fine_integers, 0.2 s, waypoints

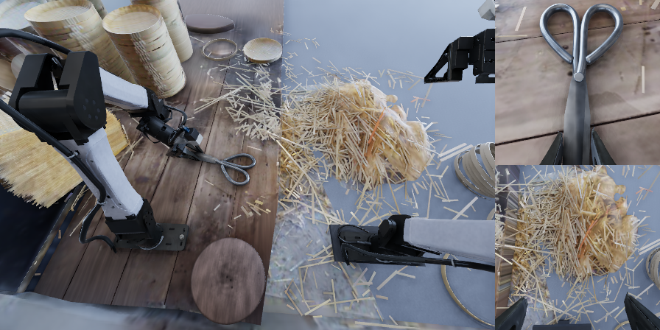R 274 -359 321, 50 -2 -86, -2 -100 1, 92. L 269 225 16, -18 -70 -69, -97 25 0, 25. Camera -68 20 573, 48 5 -88, 5 -100 -3
27399,-35877,32130,30186,-180,8137,9180,26943,22458,1615,14886,-19186,6336,2549

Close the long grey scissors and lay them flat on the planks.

27404,-35877,32141,30184,-180,8145,9180,27730,23045,6810,15129,-19641,6247,0
